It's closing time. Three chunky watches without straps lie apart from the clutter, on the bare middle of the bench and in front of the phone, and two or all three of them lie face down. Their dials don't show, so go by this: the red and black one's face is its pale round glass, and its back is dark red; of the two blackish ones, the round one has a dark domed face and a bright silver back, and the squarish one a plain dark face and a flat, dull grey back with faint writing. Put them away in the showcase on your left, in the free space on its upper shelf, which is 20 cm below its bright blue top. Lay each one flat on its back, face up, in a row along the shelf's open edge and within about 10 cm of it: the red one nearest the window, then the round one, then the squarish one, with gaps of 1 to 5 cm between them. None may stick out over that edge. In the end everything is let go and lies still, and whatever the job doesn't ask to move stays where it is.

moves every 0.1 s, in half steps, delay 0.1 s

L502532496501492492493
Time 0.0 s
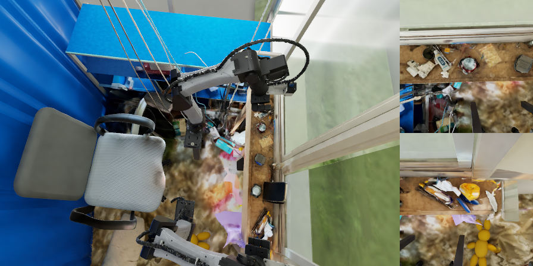C573 R550692205544590495488500401093 L568693338543590492487497401093

L505564490501484484493
L505604484504472470500
L519608483505462454500
L535610486506454440500
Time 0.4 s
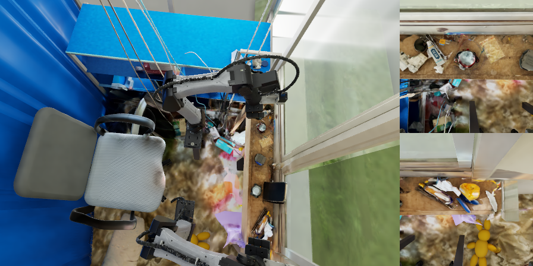C573 R550692205544590495488500401093 L564710335544590495492499400087

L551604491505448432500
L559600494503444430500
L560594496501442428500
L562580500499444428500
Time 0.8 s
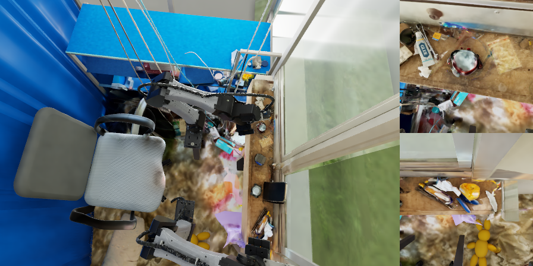C573 R550692205544590495488500401093 L563738331559580509508506400087

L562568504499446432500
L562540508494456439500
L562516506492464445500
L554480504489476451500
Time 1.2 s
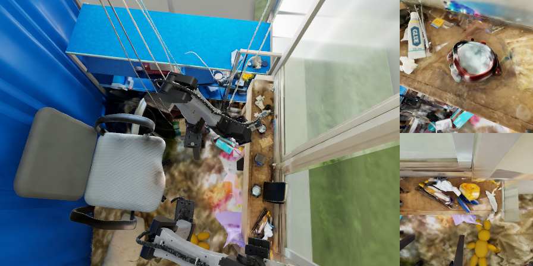C573 R550692205544590495488500401093 L567759332570567526529508404087

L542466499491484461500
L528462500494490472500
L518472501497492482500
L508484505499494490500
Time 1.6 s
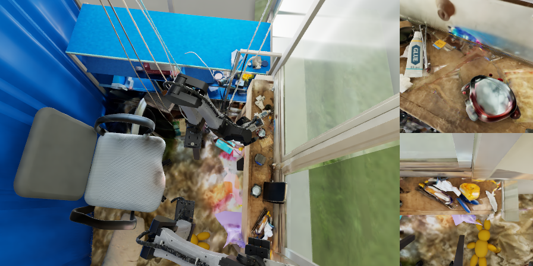C573 R550692205544590495488500401093 L571756331577558527533500406087

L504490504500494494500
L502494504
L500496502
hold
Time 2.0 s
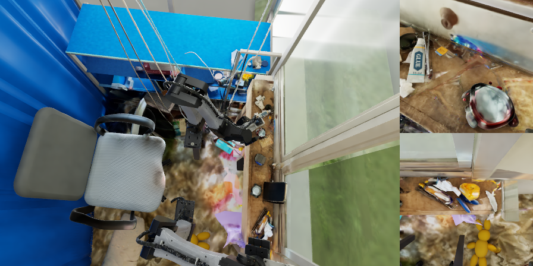C573 R550692205544590495488500401093 L572755332578556529535499406087

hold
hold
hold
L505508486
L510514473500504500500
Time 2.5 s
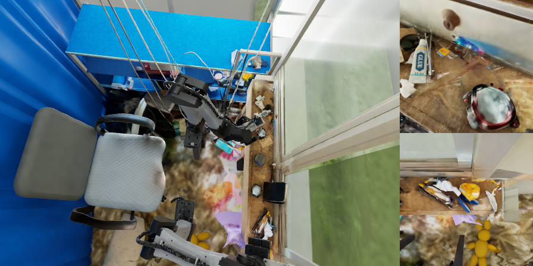C573 R550692205544590495488500401093 L572755332578555529536499407087

L524524468
L540522469496504496500
L555518484495502492500
L561516494495502490500
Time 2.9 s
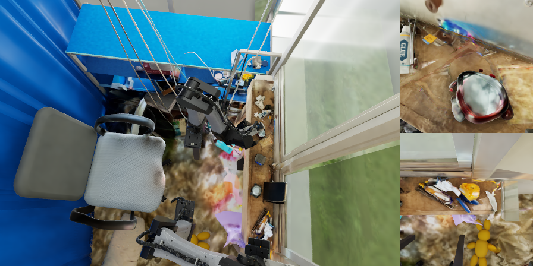C573 R550692205544590495488500401093 L574762328576558529534503406087

L558514498495502490500
L554514502495504492500
L546508497495506492500
L540506497496506494500
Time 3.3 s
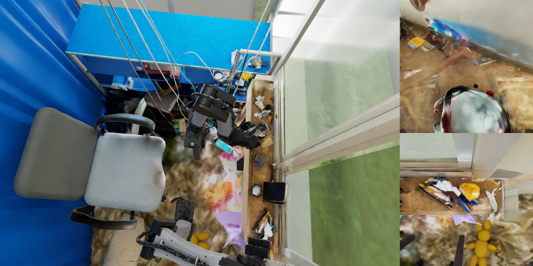C573 R550692205544590495488500401093 L580766329577557530536500407087

L528504494498508496500
L518502495498506498500
L510502497498506500500
L508502497
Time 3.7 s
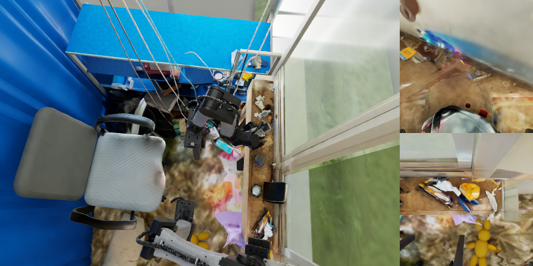C573 R550692205544590495488500401093 L583766329578555528535499406087

L506504498
L506504498
L504504498
L502504498
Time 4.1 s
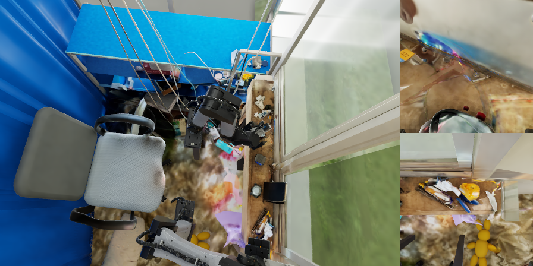C573 R550692205544590495488500401093 L583766329579555527534498406087

L502504498
hold
hold
L498504500
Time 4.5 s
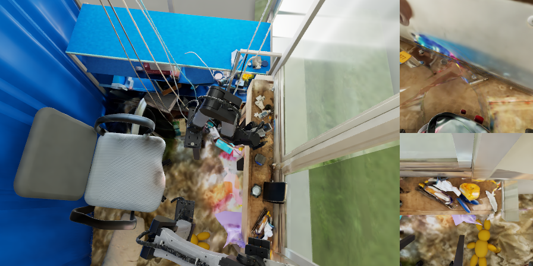C573 R550692205544590495488500401093 L584766328579555527533498406087

L498502500
L498502500
L496502500
hold
L498502500
L498502500502500502460
L498502500502500502460
L498502500500500502460
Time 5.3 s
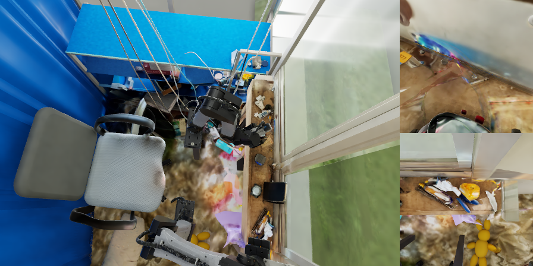C573 R550692205544590495488500401093 L584766329579555527533499406062

L498502498500500502460
L498502498500500502460
L498502500500500500460
hold
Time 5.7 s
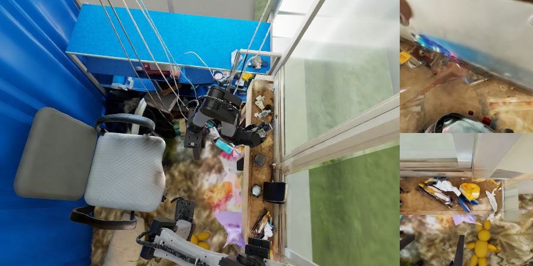C573 R550692205544590495488500401093 L584766329579555527533499406058

hold
L494482500
L492462501
L481438513498496502490
L476416524498490498490
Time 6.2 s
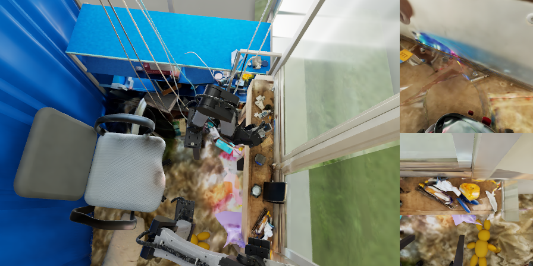C573 R550692205544590495488500401093 L582763329578557526532499405058

L454418553496476500490
L435430580496464506490
L412444610495452510490
L399452626495444514490
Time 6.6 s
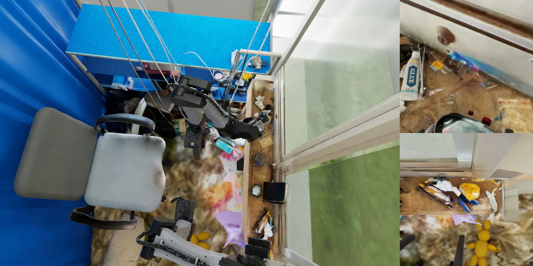C573 R550692205544590495488500401093 L576751335576558530540494409058

L391454631495440516490
L389456629495440516490
L391458625493444516490
L392462621493448514490
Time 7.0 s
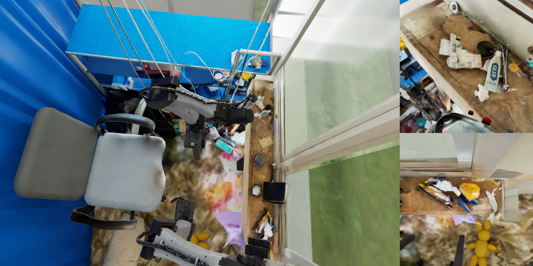C573 R550692205544590495488500401093 L561744355560564547566492426058

L398486615491456513490
L405506608493464512490
L417530605495474510490
L425546601497484508490
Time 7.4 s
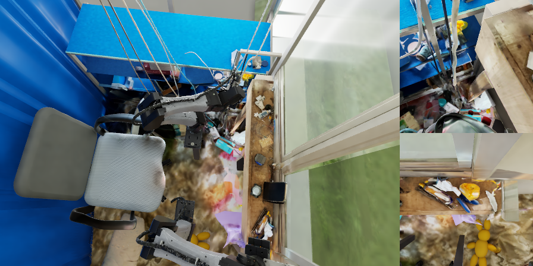C573 R550692205544590495488500401093 L540744379536572559589492455058

R502520524500506498500 L433554604500488506490
R507542551498510496500 L446544611504492500490
R512566585497518492500 L458542615508494497490
R519570600495528482500 L464538622514496495490
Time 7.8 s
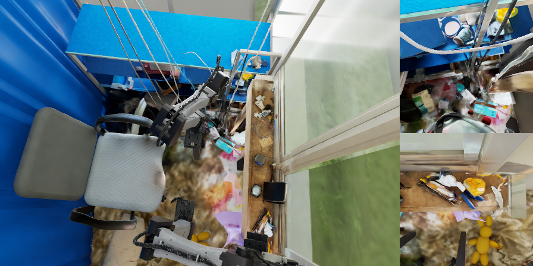C573 R549700213540591495489500401093 L524759393520581555596495473058

R529572600494538476500 L478548617520496495490
R538572595494548472500 L488556613524494496490
R546570593496552470500 L503574602528492498490
R548572595496554468500 L508584597530488496490
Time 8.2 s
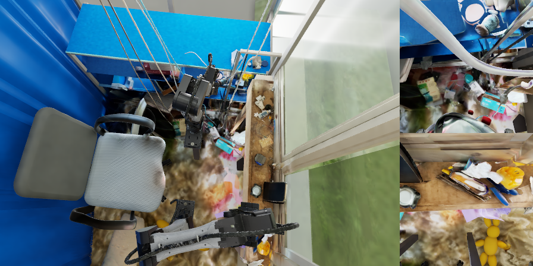C573 R549714232542590489483496401093 L518775401515586549598495479058

R546578597498554468500 L508586597534486496490
R543580601498554468500 L507580601540482495490
R541580599498552468500 L510566615549484493490
R541580601500550468500 L512558621553486492490
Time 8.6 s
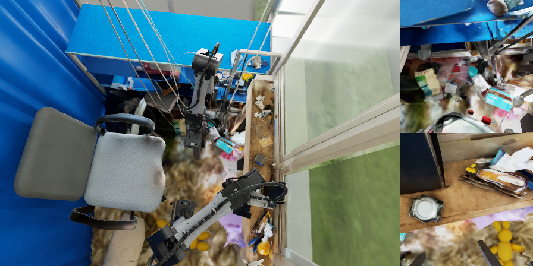C573 R553733253545586476465492407093 L517802405509588546599498484058

R539580583500546468500 L510552615553490492490
R541572569502542468500 L507554605549492491490
R541556541504534470500 L502544588543492493490
R539544523504526472500 L499536574538494497490
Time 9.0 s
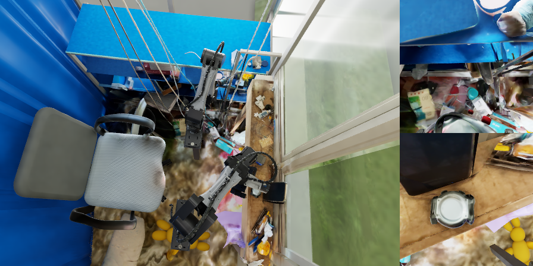C573 R556750265546582466449492414093 L519818416511581557599496486058

R530520508503516478500 L498504558532496498490
R520504501501510484500 L497486544526496500490
R510496497497506488500 L492474530520496501490
R507498492495504492500 L492476528518496503490
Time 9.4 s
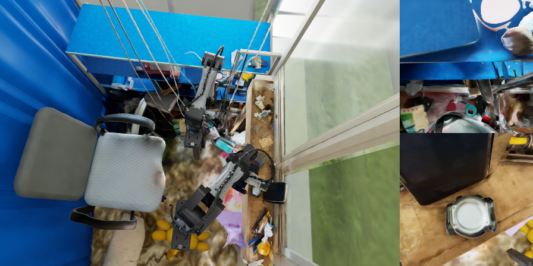C573 R559753267549580466444499417093 L520822420512577563599495487058

R503498490492504493500 L490478523516496503490
R501498490492502495500 L491480521514496503490
R501500490492502497500 L491484517512498503490
R499502492492500499500 L493488512508500503490
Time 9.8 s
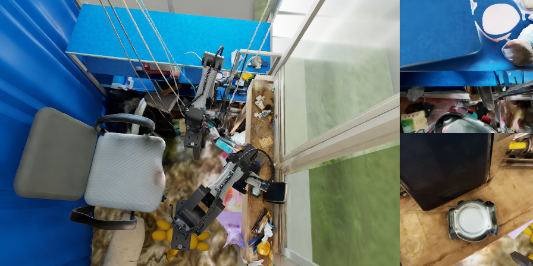C573 R560752267551578465443501418093 L519820423511574567599496488058

R496504496 L498494506
R496502498
hold
L500502496
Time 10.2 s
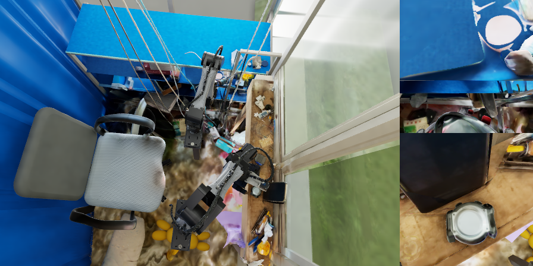C573 R560752266552577463443499418093 L519819424511572569599497488058

L500502496
L500502496
L500504496
L500502496
L500502496
L500502496
hold
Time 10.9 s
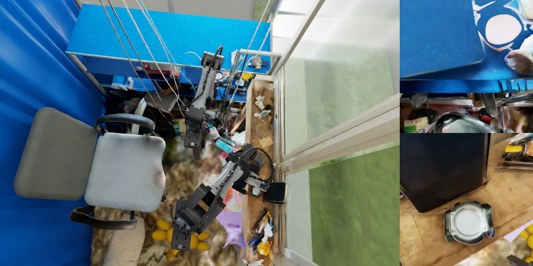C573 R560752266551577463443498418093 L519819424511572568599497488058

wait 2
R506510494 L499514514502500498490
R513518491 L498524532504500498490
R519534483502496500500 L496538554510500499490
R527544480502494500500 L499538574516500499490
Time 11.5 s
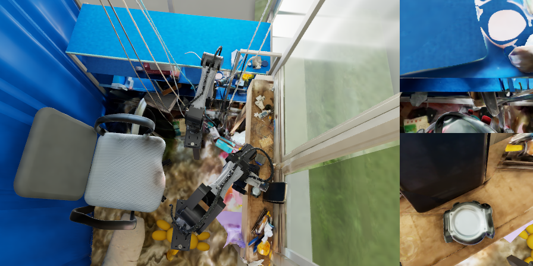C573 R561754265551577463443498418093 L518822426510572569599497488058

R531546480502494500500 L505534580520502497490
R535542488504492498500 L507528581522502497490
R532536498506492498500 L509520577522502497490
R528530500506492498500 L511512577524502498490
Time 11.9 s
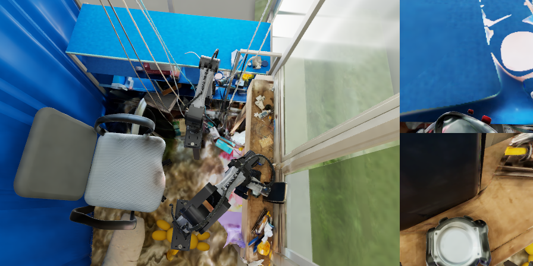C573 R564761260551577462444496417093 L518829439510565576599497489058

R526524504506494498500 L512506567520502497490
R522522503506496498500 L510504559516502499490
R518520503506496500500 L505502542512502499490
R516520501506496500500 L504506528508502499490
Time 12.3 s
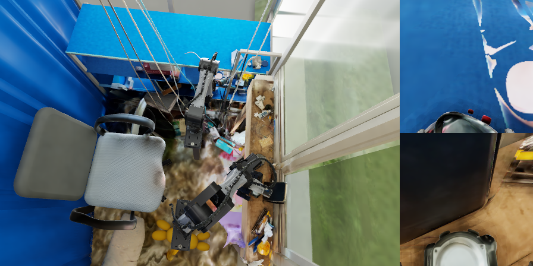C573 R567764259552577463445497416093 L519831448511557581599498488058

R512514503506498500500 L501506514
R508510505506498500500 L502504506
R506508506506498502500 L502504504
R504506506506498502500 L502504504
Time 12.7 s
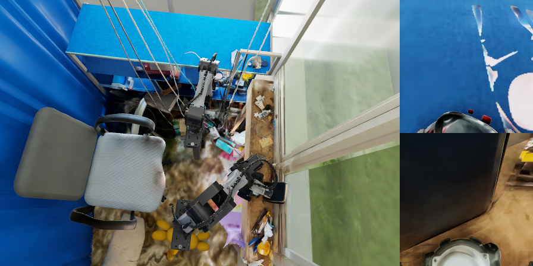C573 R568765259553577463445497416093 L519831449511556582599498488058

R504506504 L502504504
R504506504 L502504504
R504504504 L500504502
R502504504
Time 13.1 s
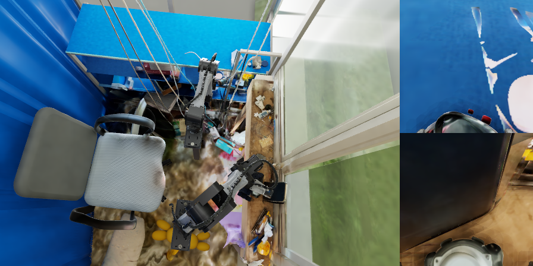C573 R568765259552577464446498416093 L520831450512556582599498487058

L500504498
L500504498
L500504496
L500504496
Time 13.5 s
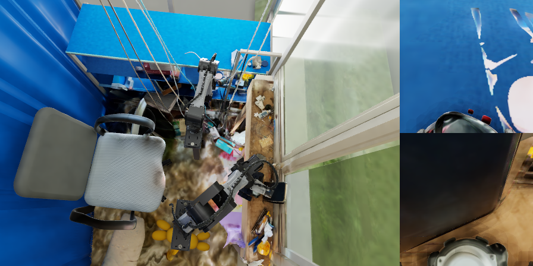C573 R568766260552578466446499416093 L520831450512555582599497487058

L500504496
R500500498500500500460 L500504496498500500516
R500500498500500500460 L500504496498500500516
R500500498498500500460 L500504496498500500515
R500500498498500500460 L498504498
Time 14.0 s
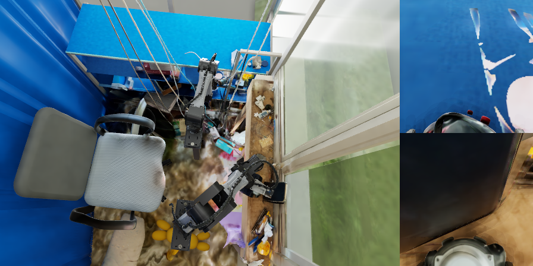C573 R568766260552578466446499416058 L520831450513555582599497487072

R500500498498500500460 L498504498
R500500498498500500460 L498504498
L497500484496498502500
L498496472494498502500
R496480500 L497488452488498501500
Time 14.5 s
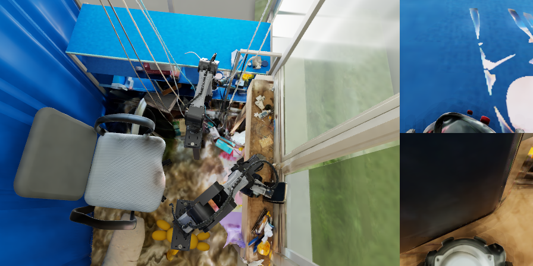C573 R568766260552578466446499416058 L520831449513555582599497487072

R494460500 L498478440484500501500
R491436509504496498490 L497464430478498503500
R491412519510492497490 L501450430476498502500
R495408550524482494490 L504420436478498501521
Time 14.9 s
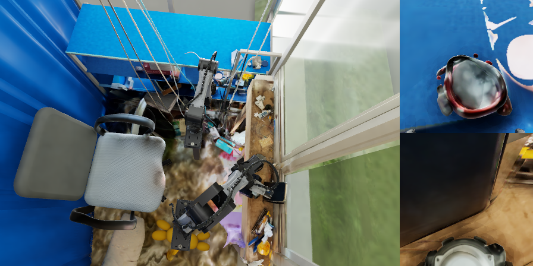C573 R567764259550579464447496416058 L517832436511566574599498487072

R495414578536472494490 L507388452486498499521
R491436602546462497490 L506356468494498498511
R490448616552456497490 L506342470498498498500
R490454624556452496490 L506338466496496498500
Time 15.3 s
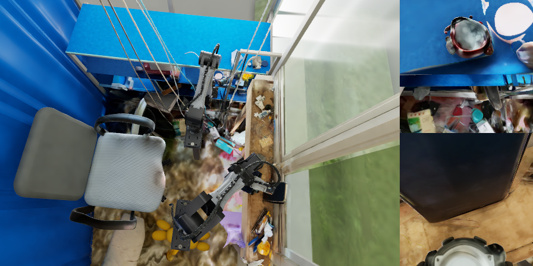C573 R565754268554583485458511410058 L516815422510577563599497488093

R487456629558448496490 L505340462492496495500
R489450634563446494490 L505344462483492491500
R491442638565446492490 L501350456473488486500
R490436642567446490490 L503358448461484479500
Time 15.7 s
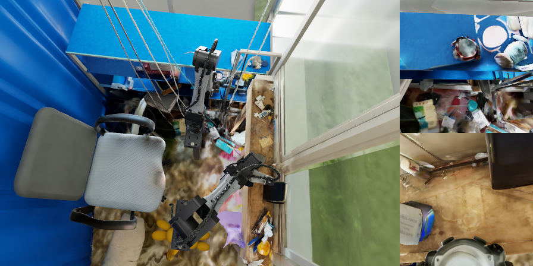C573 R563753280552584512475529408058 L516791419511578562599494490093

R490430644569446491490 L501374426447480476500
R488426646571444491490 L504394412436478474500
R486426645571444491490 L507404402430476471500
R484432641569444491490 L518422385428476469500
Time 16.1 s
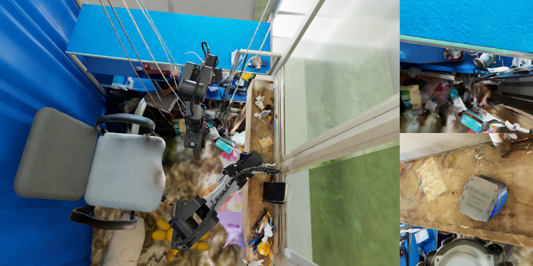C573 R561748298545574550497557418058 L519763415518585549598478502093

R481436637567444492490 L528432376428474467500
R479432635567444490490 L537436372430474465500
R481420637571444489490 L544430377436472464500
R482408641573444487490 L552424383440472462500
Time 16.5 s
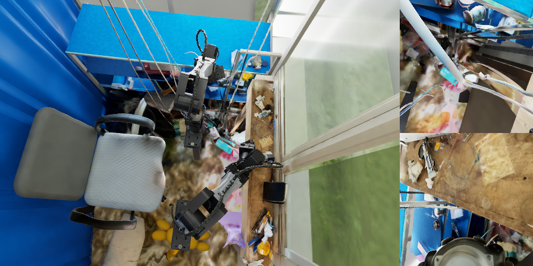C573 R559750312529561574510574434058 L522755401527594521592468524093

R482396643575442485490 L556418387444472462500
R479388641577442485490 L557414392445472460500
R473388634577442485490 L557412394447470460500
R467392628575444487490 L557410396447470460500
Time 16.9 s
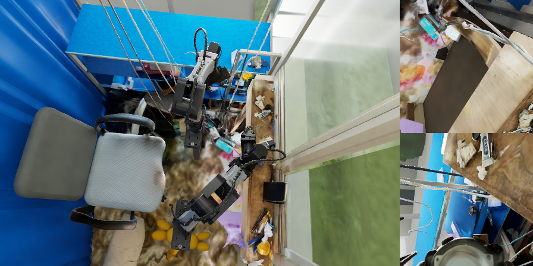C573 R559746330511537592522589461058 L530745387542591501581462546093

R462394624571446487490 L557408396447470460500
R456394617563450488490 L557408398447470460500
R454394613557454488490 L557408398447472460500
R453402597549462487490 L552414409452474463500
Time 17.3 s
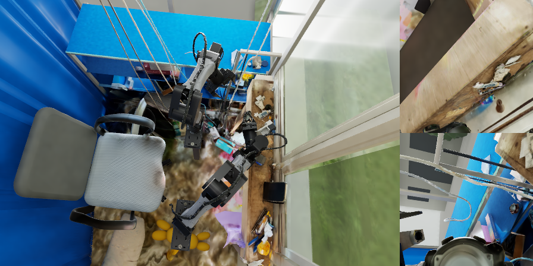C573 R557741348493513599527596490058 L537735373558580486566464566093

R456414581543468489490 L545422421458476467500
R465432548531476490490 L532440446472484476500
R474444522523484491490 L518460465481490485500
R480450507517488493490 L509474479489494489500
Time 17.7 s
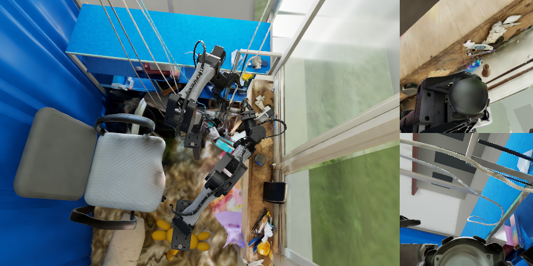C573 R554737358483501599528596504058 L542728365568571480556469577093

R484452505515490491490 L507478484495498492500
R484456505515490491490 L505480486498500494500
R486456505513492491490 L505482488500500494500
R488460505513492491490 L503484490
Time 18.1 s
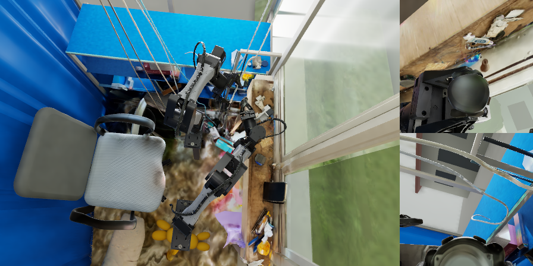C573 R553734358481499598529596507058 L543727364569569479554471579093

R490470503509494493490 L503486492
R492480503506496496490 L502492496
R494492502 L502496500
R496496502
